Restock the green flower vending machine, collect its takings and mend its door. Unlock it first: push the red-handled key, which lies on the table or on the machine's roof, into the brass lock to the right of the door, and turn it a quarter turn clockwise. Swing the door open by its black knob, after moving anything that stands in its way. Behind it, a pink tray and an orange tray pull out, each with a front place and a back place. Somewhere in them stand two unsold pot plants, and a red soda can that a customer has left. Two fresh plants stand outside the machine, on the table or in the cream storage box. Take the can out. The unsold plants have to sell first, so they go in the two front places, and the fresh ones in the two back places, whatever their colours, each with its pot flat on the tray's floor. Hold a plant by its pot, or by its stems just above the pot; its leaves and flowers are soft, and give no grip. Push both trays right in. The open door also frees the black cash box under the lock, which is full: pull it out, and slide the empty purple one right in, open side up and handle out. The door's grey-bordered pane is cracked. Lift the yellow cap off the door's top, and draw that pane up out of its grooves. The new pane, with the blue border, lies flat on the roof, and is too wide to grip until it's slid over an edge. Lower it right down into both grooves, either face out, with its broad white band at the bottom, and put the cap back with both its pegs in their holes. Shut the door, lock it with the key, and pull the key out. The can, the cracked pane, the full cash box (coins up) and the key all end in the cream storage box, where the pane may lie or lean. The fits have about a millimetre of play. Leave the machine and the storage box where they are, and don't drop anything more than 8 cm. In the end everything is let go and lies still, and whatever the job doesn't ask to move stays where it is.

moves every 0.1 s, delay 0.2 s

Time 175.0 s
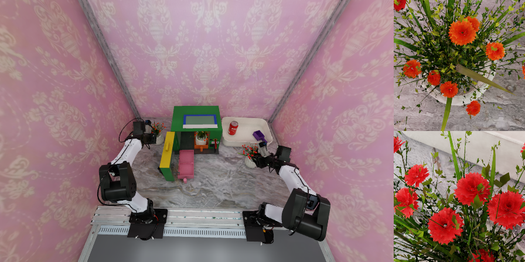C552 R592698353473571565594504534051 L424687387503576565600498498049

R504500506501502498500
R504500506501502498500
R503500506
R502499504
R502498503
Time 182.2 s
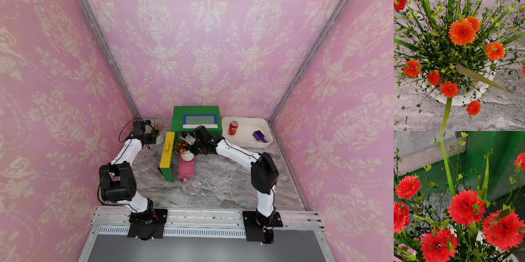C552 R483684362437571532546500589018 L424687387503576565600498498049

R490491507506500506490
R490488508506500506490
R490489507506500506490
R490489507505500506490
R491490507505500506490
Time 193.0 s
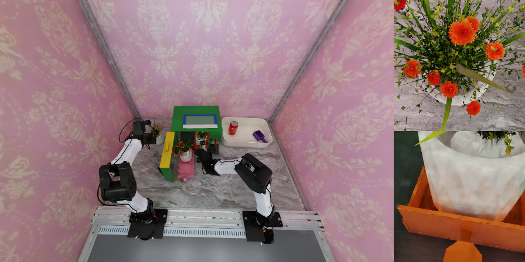C552 R507712374487553584599499516037 L424687387503576565600498498049

R494493508501497502500
R495492508501497502500
R495492507
R496493507
R496493506
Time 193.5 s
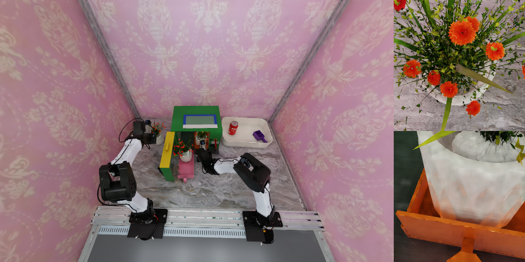C552 R507712376486553584599499517037 L424687387503576565600498498049

R497495504
R498498501
hold
hold
hold
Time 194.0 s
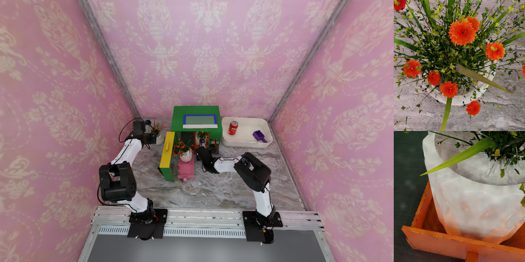C552 R506711377484552584598500519037 L424687387503576565600498498049

R500500500500501500464
R500500500500501500464
R497499500500499501482
R497499499500499500482
R498499499500499500482
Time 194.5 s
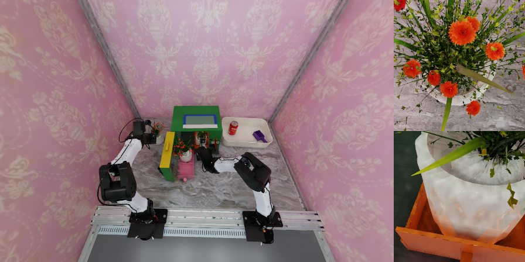C552 R507711377485552584599500517019 L424687387503576565600498498049

R498499490
R500499481
R501499467
R502499453
R502499454
R502499453
R502498452
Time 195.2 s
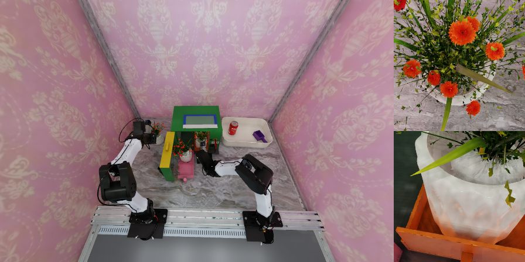C552 R507711372485552584598501517019 L424687387503576565600498498049

R502499454
R502498451
R501498450
R502498453
R501498452
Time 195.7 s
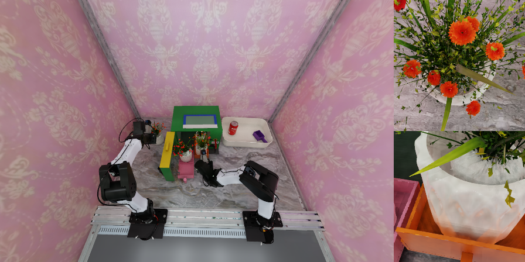C552 R507711356485552584599501517019 L424687387503576565600498498049

R501497451
R501497454
R501497452
R501497455
R501497458
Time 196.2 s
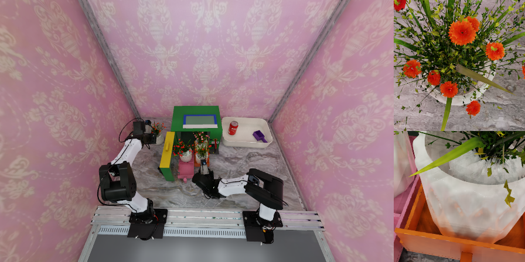C552 R507711340487552584599500515019 L424687387503576565600498498049

R501497462
R500496468
R500496472
R500496478
R500496481
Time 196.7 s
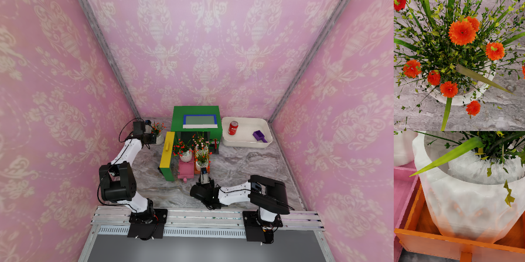C552 R507711328487552585599500515019 L424687387503576565600498498049

R499496483
R499496482
R499496482
R499496483
R499496483
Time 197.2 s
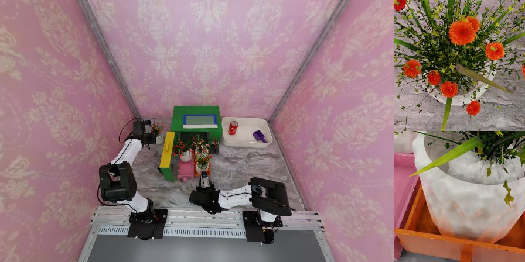C552 R507711324487552585599500515019 L424687387503576565600498498049

R499496486
R499496489
R499496490
R499496490
R499496490
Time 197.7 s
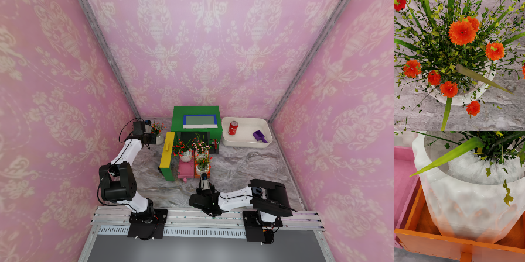C552 R507711321487551585599500515019 L424687387503576565600498498049

R499496490
R499496490
R499496490
R499496490500497499522
R499496490500497499522
R499496491500497499519
R504496497
R507496501
R506496501
R509478491501500498500
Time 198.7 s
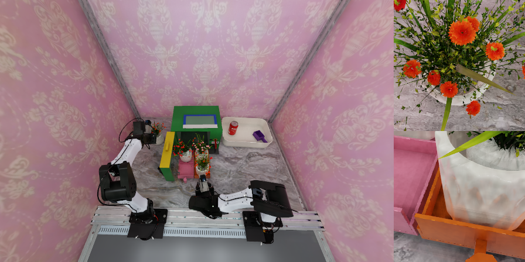C552 R505710318484552584598501519039 L424687387503576565600498498049

R513461480501498498500
R518455484499491498500
R523460495498486497500
R529477506496481493500
R528492509495477488500
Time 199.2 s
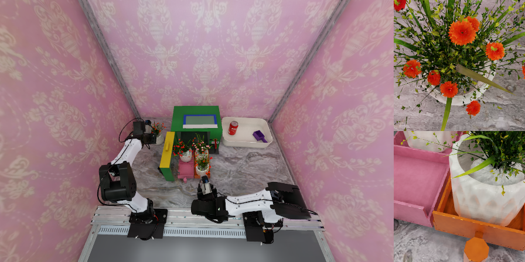C552 R506697313476552582597504525039 L424687387503576565600498498049

R521496507494473487500
R516494504494470489500
R514494504493469490500
R513496504493467490500
R510499510493466489500
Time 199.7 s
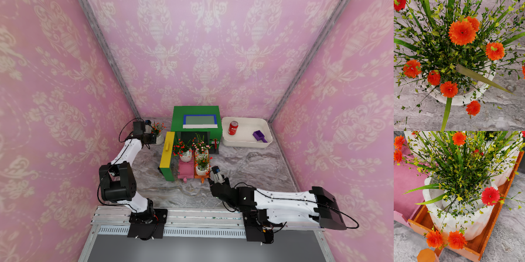C552 R519687318462558572589502546039 L424687387503576565600498498049

R507499513493465490500
R497497520494467493505
R488494525495469497505
R483498527496471498500
R483499529497475500500
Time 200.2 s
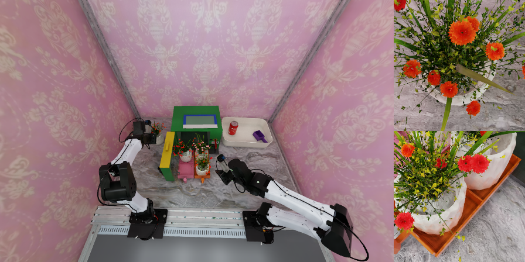C552 R528684328452568555574499567042 L424687387503576565600498498049

R482498532499477502500
R483497533500480503500
R485497524501484503500
R487497519501487503507
R489497517500488503507
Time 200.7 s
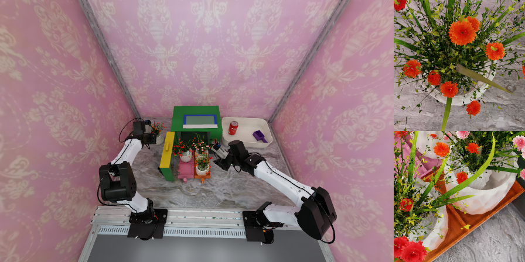C552 R526685342445572542560500580044 L424687387503576565600498498049

R490498520500490503500
R492500518499492502500
R492502513499493502500
R493501510499493502500
R494502510499494502500
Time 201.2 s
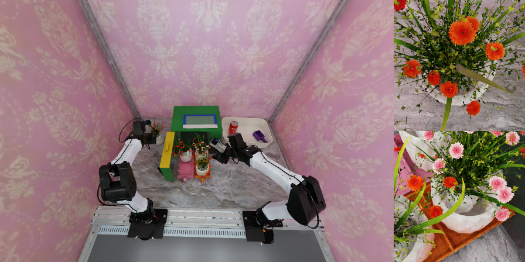C552 R525684350441572537552500585050 L424687387503576565600498498049

R495502510498495502500
R495502511498495503500
R495502511498495503500
R495503507499496503500
R494503504499496502500
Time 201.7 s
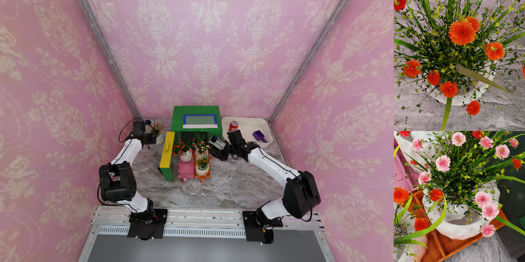C552 R524683354440572534549499587050 L424687387503576565600498498049

R494502502499496503500
R495503502498497503500
R494502502498497503500
R495503502498497502500
R496502502499498502500
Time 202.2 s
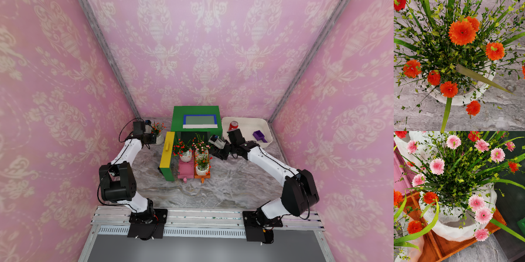C552 R524683355439572533548500588050 L424687387503576565600498498049

R498501502
R499499501
R499499502
hold
hold
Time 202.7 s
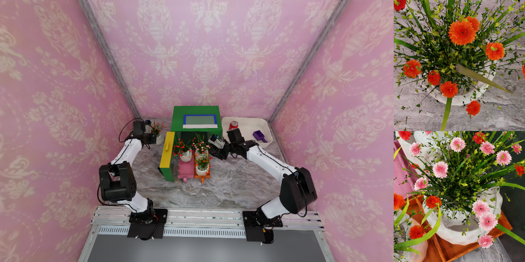C552 R523684355437572531546502589050 L424687387503576565600498498049

hold
hold
hold
hold
hold
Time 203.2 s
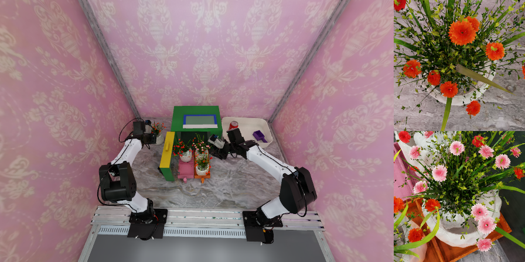C552 R523684355437571531546502589050 L424687387503576565600498498049

R489507505
R478513510
R470518514
R469516513
R477509511
R482504511502503500500
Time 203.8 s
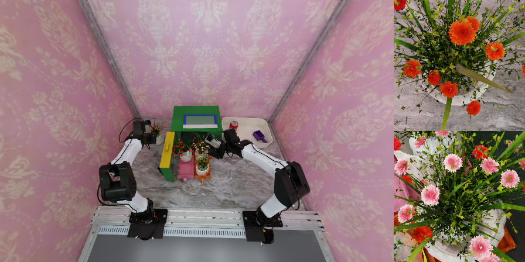C552 R517689358437572529544503590050 L424687387503576565600498498049

R485503510502503500500
R486505508
R489505505
R491505504
R491503505
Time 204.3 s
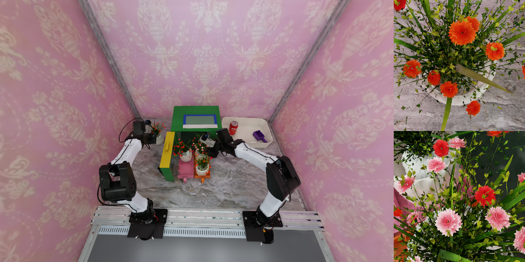C552 R511692362436571530544502590050 L424687387503576565600498498049

R491503505
R490504504
R491505503
R493504502
R495502502
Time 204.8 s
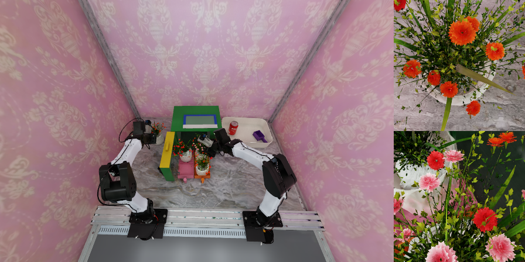C552 R508693364436571530545502589050 L424687387503576565600498498049

R497500501
R497500501
R497501500
R498501500
R498501500
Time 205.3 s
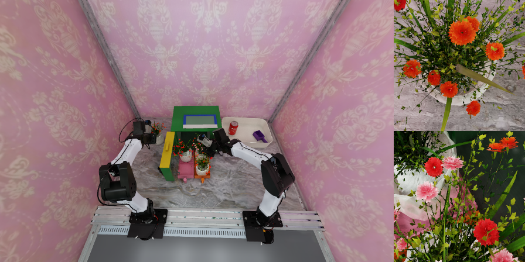C552 R507694364436571531545502589050 L424687387503576565600498498049

hold
hold
hold
hold
hold
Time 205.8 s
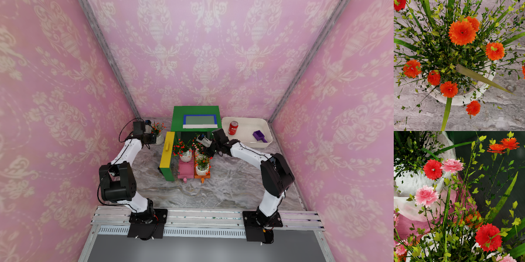C552 R506694364438571532546501589050 L424687387503576565600498498049

R499500499500499500460
R499500500500499500460
R500500500500500500475
R501501500500500500489
R501500500500500500489
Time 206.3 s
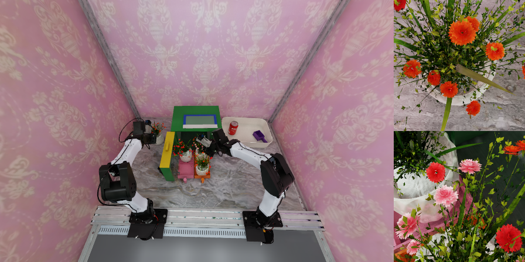C552 R506694364437571532546501589019 L424687387503576565600498498049

R501501500500500500489
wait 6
R500488499
R500476499
R501464499
R500452501
R499441502503500502490 L500506512
R499435501503500503490 L499512523
